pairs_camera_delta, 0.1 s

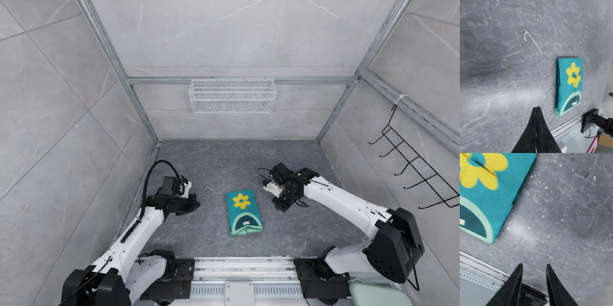R 225 234 706, -2 60 80, 75 -52 41, 34. L -145 237 715, 46 29 84, 85 -40 -33, 0. Camera 799, 0 -64 -77

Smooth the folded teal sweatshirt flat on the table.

R: position x=+29 y=-21 z=+7 rotation rx=+3.4 ry=+6.0 rz=+10.6 grip=+1 | L: position x=+0 y=+0 z=+0
